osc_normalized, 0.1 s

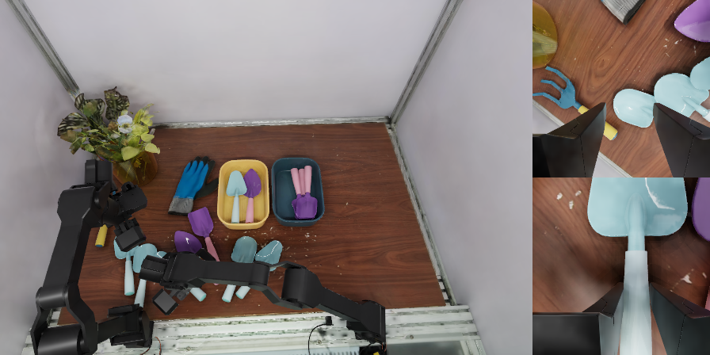R 132 195 19, 17 19 -97, 75 -66 0, 17. L 268 338 175, 30 4 -95, -80 -53 -27, 37. Camera -111 -21 967, 53 -3 -84, -3 -100 1

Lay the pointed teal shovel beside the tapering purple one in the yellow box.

[0.000, 0.000, 0.000, 0.000, 0.000, 0.000, 1.00, 0.000, 0.000, 0.000, 0.000, 0.000, 0.000, 0.13]
